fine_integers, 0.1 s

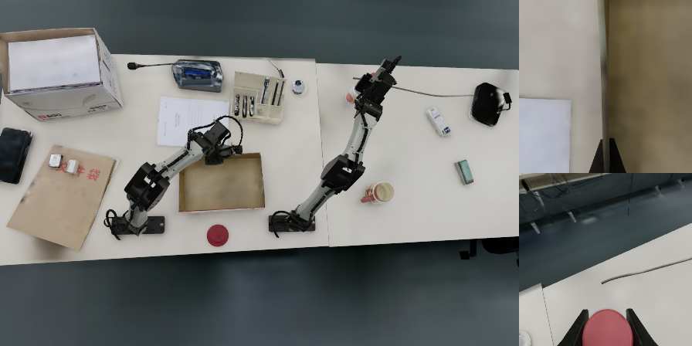R 559 -592 233, 76 -36 -54, -43 -90 0, 35. L 276 -5 45, -2 -31 -95, -100 -5 4, 3. Camera 9 8 1331, 15 -14 -98, -1 -99 14
55914,-59163,23340,25213,-5764,13810,3508,27614,-516,4521,20902,-19857,2966,301

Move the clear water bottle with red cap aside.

57092,-58143,23641,24888,-5613,14400,0,28577,-1677,4620,21237,-19728,3482,0
